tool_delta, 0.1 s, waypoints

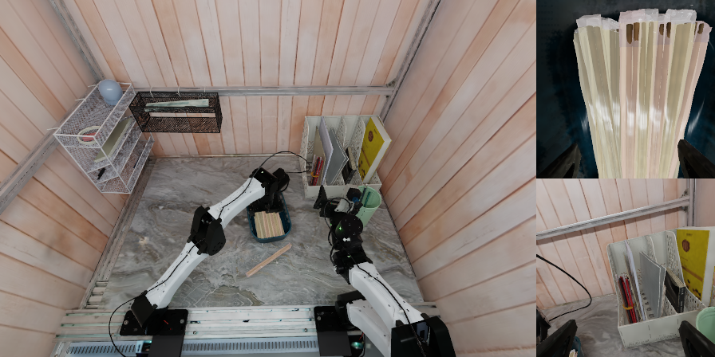R 224 626 459, 6 -4 100, 98 21 -5, 91. L -13 838 504, -4 99 10, 98 2 18, 86. Camera 885, 0 77 63, 100 0 0

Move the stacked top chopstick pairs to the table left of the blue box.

R500500500 L488512497498500500501
